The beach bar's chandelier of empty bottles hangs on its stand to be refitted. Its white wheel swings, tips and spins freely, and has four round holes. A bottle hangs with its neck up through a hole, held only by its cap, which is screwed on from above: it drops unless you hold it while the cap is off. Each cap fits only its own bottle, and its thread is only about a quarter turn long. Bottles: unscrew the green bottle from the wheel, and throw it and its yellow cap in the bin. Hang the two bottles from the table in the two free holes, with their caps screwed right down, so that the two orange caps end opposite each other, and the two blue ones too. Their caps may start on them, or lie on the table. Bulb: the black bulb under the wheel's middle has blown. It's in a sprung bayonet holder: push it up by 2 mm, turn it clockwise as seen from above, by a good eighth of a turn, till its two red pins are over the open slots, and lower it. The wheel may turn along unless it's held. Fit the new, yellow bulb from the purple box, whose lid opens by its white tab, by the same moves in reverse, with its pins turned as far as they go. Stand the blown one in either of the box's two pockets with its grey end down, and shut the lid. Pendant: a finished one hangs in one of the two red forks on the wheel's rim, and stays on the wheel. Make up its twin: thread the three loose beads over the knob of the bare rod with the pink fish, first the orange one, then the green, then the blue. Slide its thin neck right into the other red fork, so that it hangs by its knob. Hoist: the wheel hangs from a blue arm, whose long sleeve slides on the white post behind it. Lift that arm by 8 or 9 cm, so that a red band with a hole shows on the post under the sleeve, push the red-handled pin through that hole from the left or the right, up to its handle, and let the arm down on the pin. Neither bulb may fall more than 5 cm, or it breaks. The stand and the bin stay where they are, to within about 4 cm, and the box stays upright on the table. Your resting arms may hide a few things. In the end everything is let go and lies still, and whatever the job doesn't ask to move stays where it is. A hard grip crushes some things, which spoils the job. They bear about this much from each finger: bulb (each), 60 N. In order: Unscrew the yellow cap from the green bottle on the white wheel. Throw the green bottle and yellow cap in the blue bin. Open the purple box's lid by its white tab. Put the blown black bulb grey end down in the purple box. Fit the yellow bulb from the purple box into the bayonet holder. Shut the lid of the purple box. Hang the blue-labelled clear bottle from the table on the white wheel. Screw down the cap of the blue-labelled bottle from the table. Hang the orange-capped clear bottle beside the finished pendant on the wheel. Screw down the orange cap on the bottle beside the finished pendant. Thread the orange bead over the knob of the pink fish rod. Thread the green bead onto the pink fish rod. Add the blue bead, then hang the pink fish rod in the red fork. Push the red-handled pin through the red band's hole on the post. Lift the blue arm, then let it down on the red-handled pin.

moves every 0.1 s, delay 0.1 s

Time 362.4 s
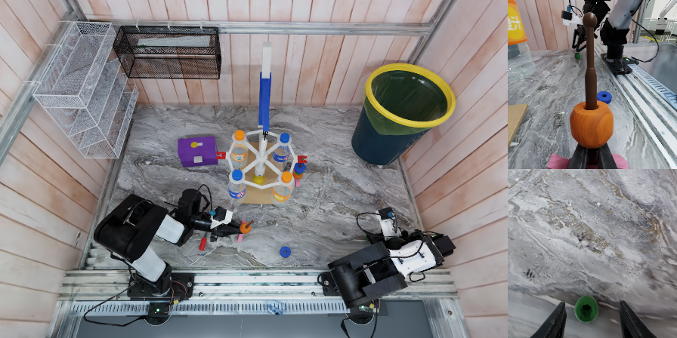C560 R602727321484577562596496529046 L493716317598513485485499401008

R493495498500499504500
R492495498500499505500
R492495498500499505500
R493495498500500504500
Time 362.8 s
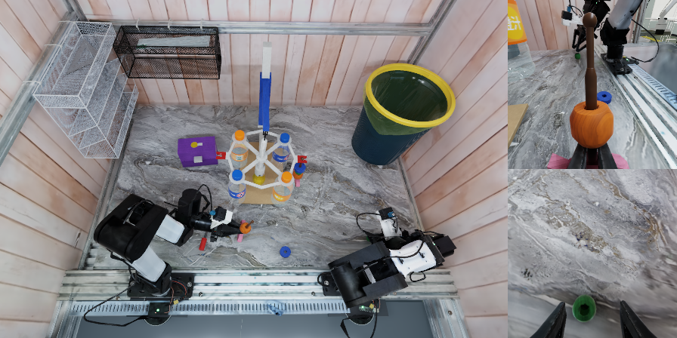C560 R603727321485577562596495529046 L493716317598513485485499401008

R493496498500500504500
R493497499500500504500
R495498500
R497498501
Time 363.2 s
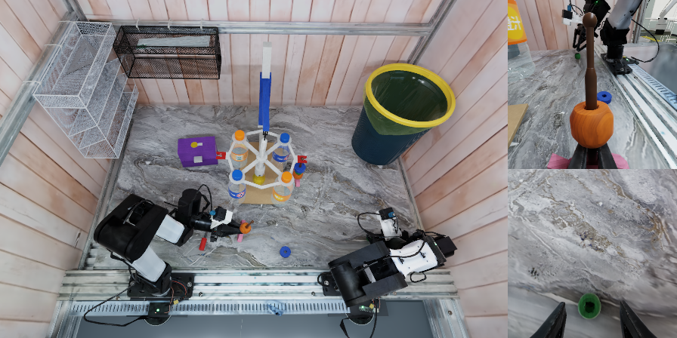C560 R601726320482577561596499529046 L493716317598513485485499401008

R499498501
R500499502
R500499502
hold
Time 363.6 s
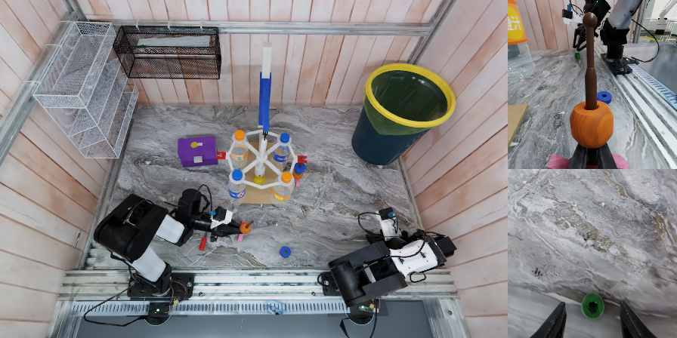C560 R601726320481577561596500529046 L493716317598513485485499401008

hold
hold
hold
R501507500
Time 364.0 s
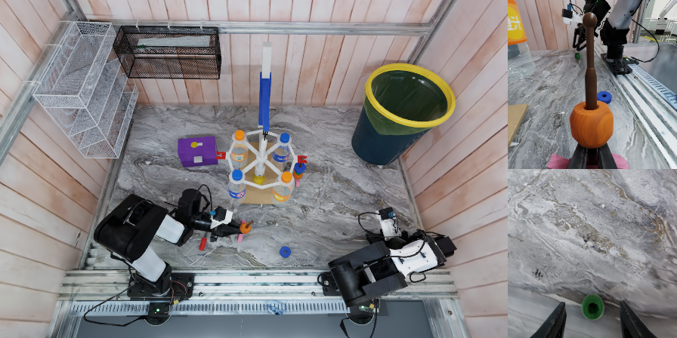C560 R601726321481576562596500529046 L493716317598513485485499401008

R501515499
R499520499
R496523497
R497520497
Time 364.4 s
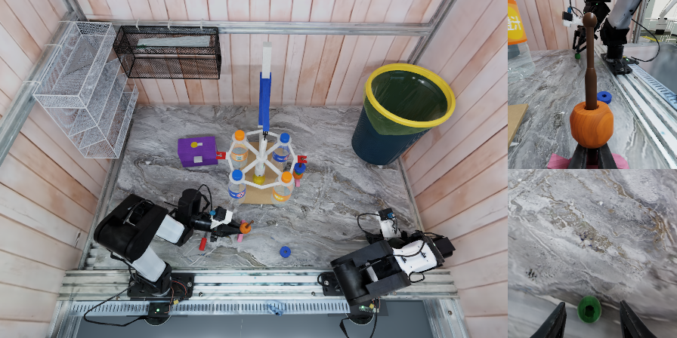C560 R601729321482576562596499529046 L493716317598513485485499401008

R499514498
R499513498
R498513498
R496515497
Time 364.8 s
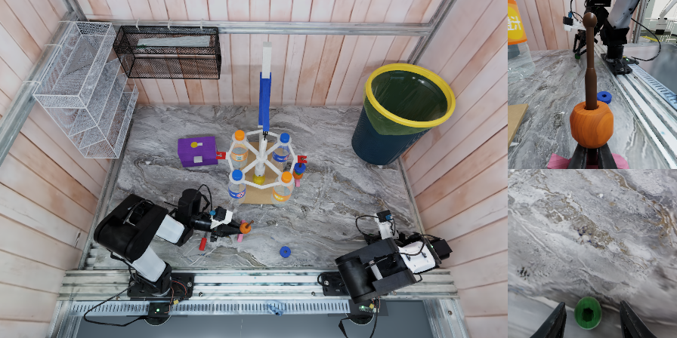C560 R602732321482576562596498529046 L493716317598513485485499401008

R495515497
R496514497
R496511498
R496509498
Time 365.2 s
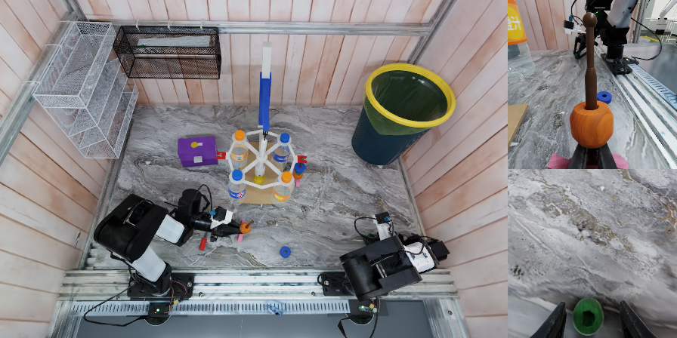C560 R602735321482576562596498529046 L493716317598513485485499401008

R496507498
R494506497
R494506497499500502494
R493506497499499502494
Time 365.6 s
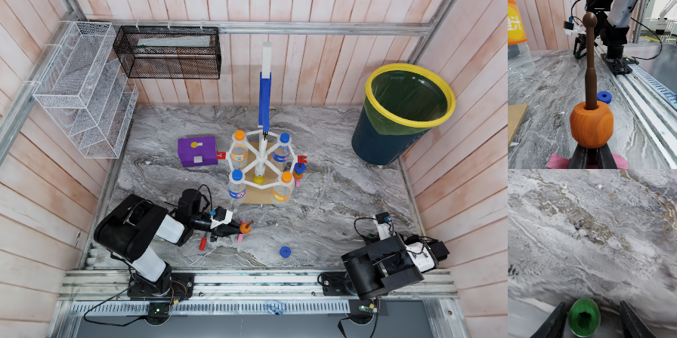C560 R602735321483576563596497529045 L493716317598513485485499401008

R494505497499500502488
R497503498500500501488
R498502498500500500488
R500502498499500499488
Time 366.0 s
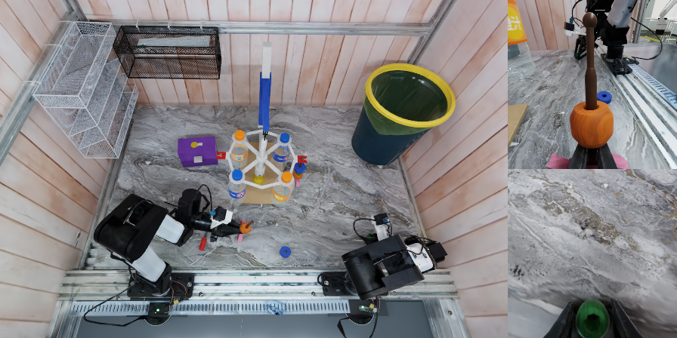C560 R601736321481575563596499529030 L493716317598513485485499401008

R501502498498499499488
R501502498498500499488
R501502498498500499494
R501502498498500499494
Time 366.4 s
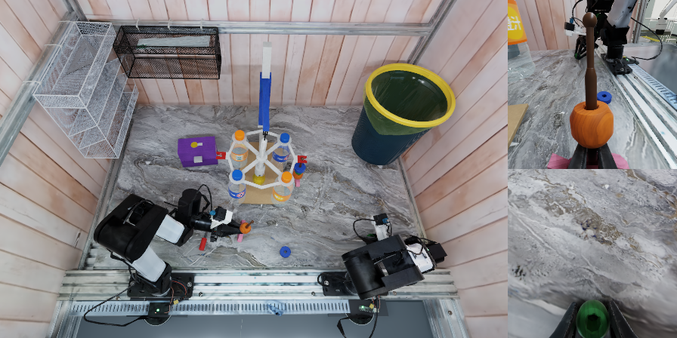C560 R600736321481575564596499529025 L493716317598513485485499401007

R501502498498500500494
R500502498498500500504
R501502498
R501502498
R501502498
R501502498
R500502499
R498486500499499500500
R495471501499498500500
R481467505498494501500
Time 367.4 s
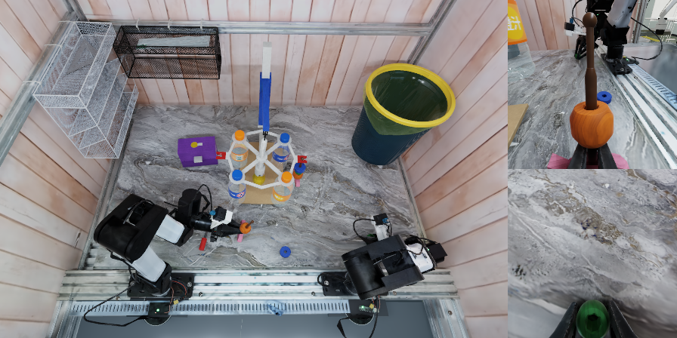C560 R601735320482576562595499530025 L493716317598513485485499401008

R467468512500491503500
R453474514500489508500
R464481510500494510500
R465482509501496511500
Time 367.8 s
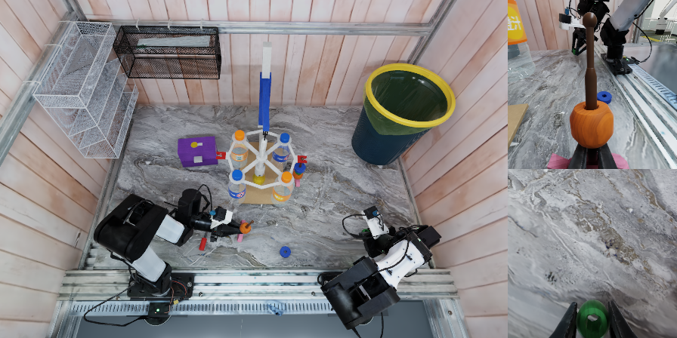C560 R592729322477579556590495544025 L493716317598513485485499401008

R464480509501495510500
R456476511503491509500
R467479509503495508500
R467478508502496510500
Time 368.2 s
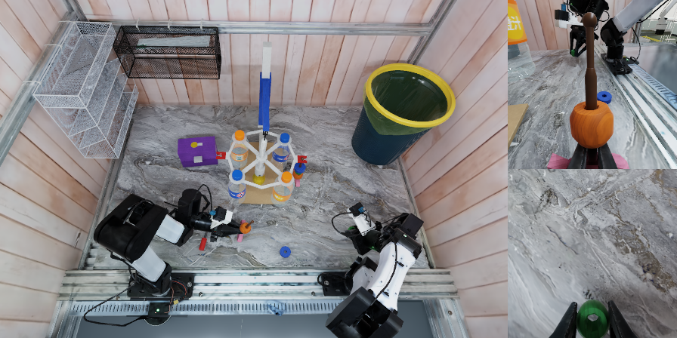C560 R580726323466579551584501555025 L493716317598513485485499401008

R465476507502495511500
R456472508503491511500
R468475508503495510500
R468472509504495510500
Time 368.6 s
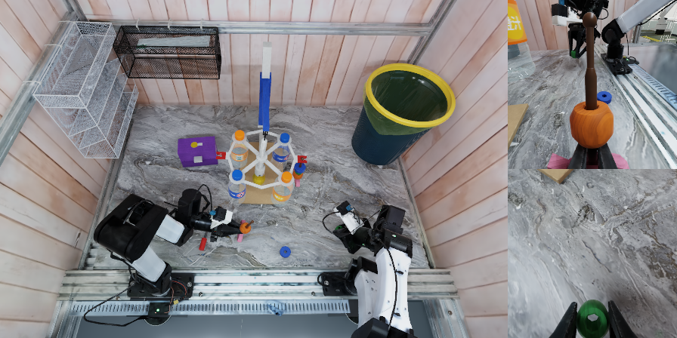C560 R569724322456578544576507564025 L493716317598513485485499401008

R467470510505494510500
R458465510506489511500
R456462510507488511500
R456460511508489512500
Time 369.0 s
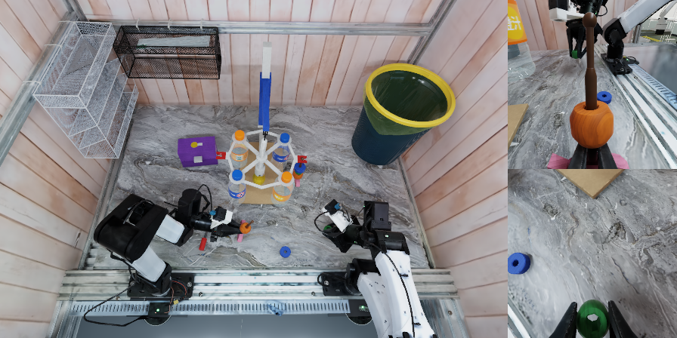C560 R558720321447577537568512573025 L493716317598513485485499401008

R455460511507488512500
R455459510508488512500
R453457510508488512500
R452455509510487513500
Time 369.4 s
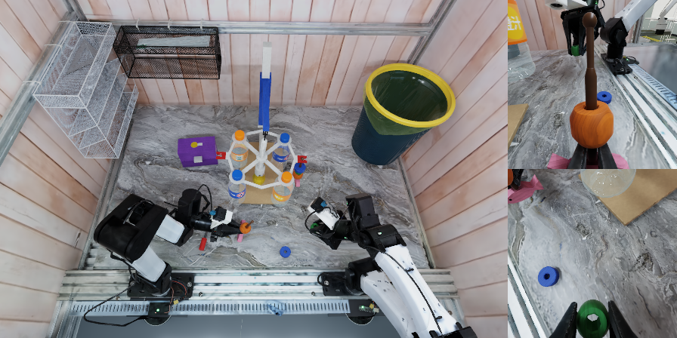C560 R546714321439574528555513583025 L493716317598513485485499401008

R464461510509492512500
R463461510509492513500
R459459507509490513500
R451454504511486514500
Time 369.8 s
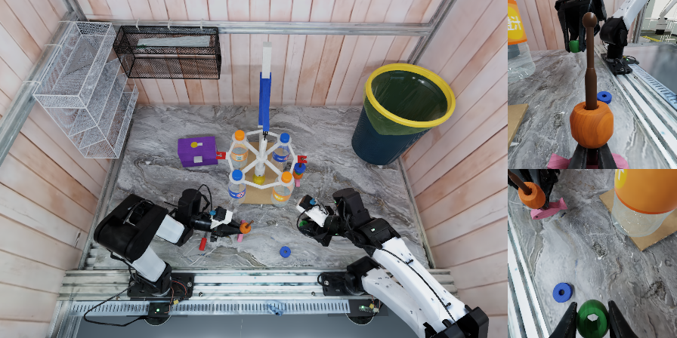C560 R537709321433571524545513588025 L493716317598513485485499401008

R460457506510489513500
R460456505511490514500
R456455503511489514500
R449452499512486515500
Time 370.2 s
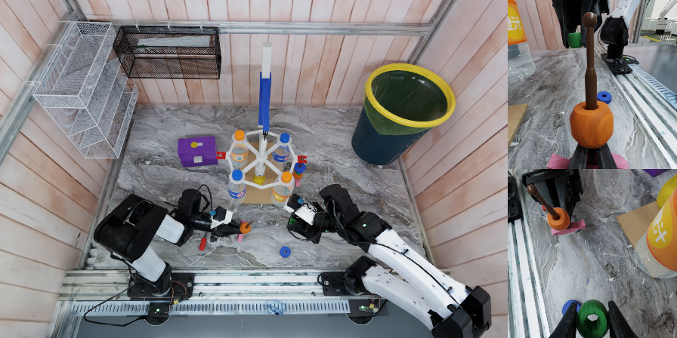C560 R527704321429567519534510594025 L493716317598513485485499401008

R458456501510489515500
R458455501510490516500
R459454499510489516500
R456452497510488516500
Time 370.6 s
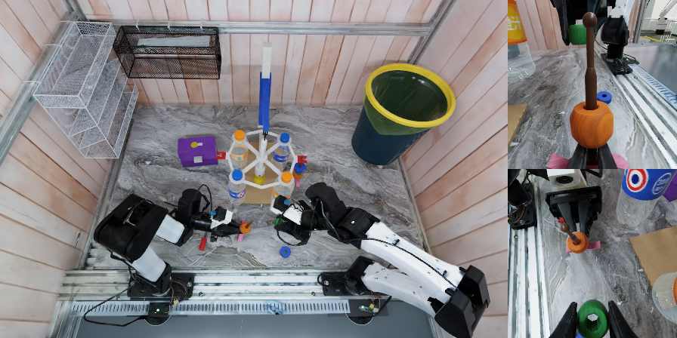C560 R516701319425564514523506597025 L493716317598513485485499401008

R461455499510490515500
R466461499509492514500
R469466499508493514500
R471469500507493513500
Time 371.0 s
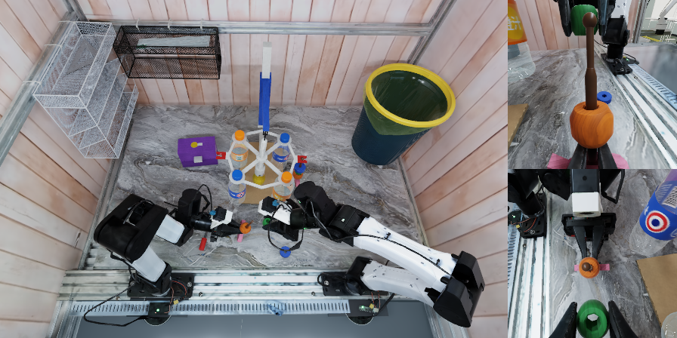C560 R508697318422561510515502599025 L493716317598513485485499401008

R475468501506494513500
R478470501505495513500
R480470501505496513500
R480473500505496512500
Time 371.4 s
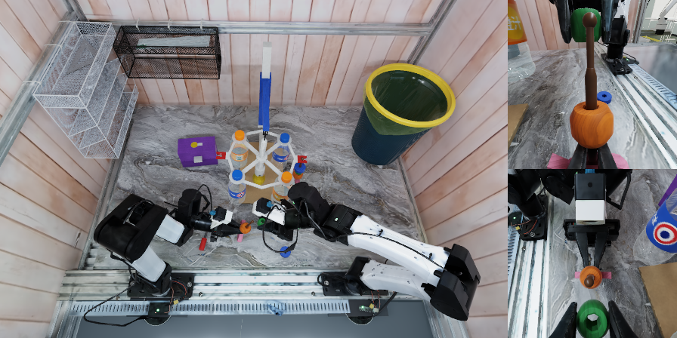C560 R504698319421560510513501599025 L493716317598513485485499401008

R482477500504496511500
R483480500503496511500
R486479499503497511500
R487479498502496511500
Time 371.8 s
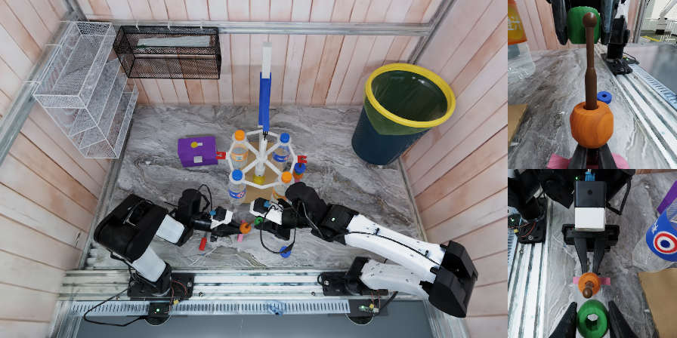C560 R502697319420559511512499599025 L493716317598513485485499401008

R489480497502496510500
R490480496501496509500
R490480496501496509500
R490481496501496509500
R490481496502496509500
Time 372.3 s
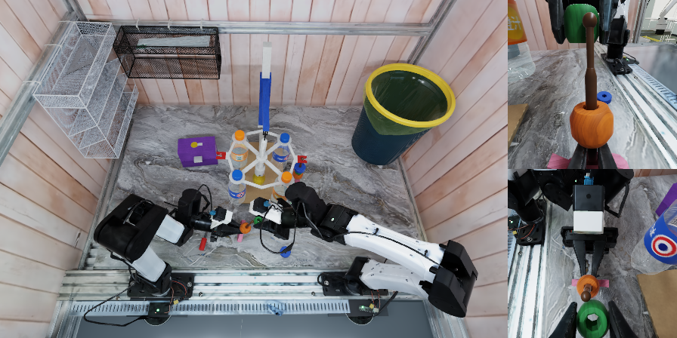C560 R502697320419558511513499599025 L493716317598513485485499401008

R490481496502496509500
R490482497502496509500
R491483497502497508500
R492484498502497507500 L500502501
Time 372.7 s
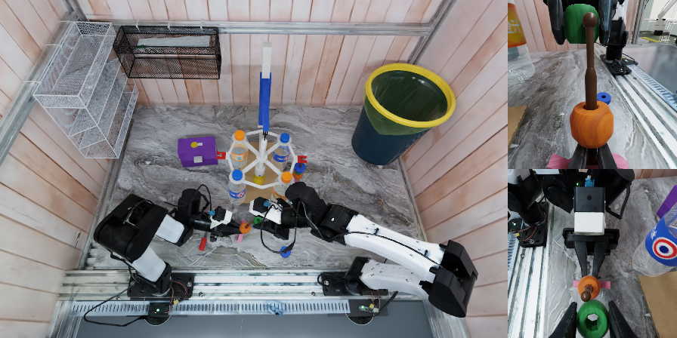C560 R501697319418557510512500599025 L493715317598512484484500401008

R492485499503497507500 L500503502
R493485499503498506500 L500503502
R493485500503498506500 L500503502
R493486500503498506500 L501504502
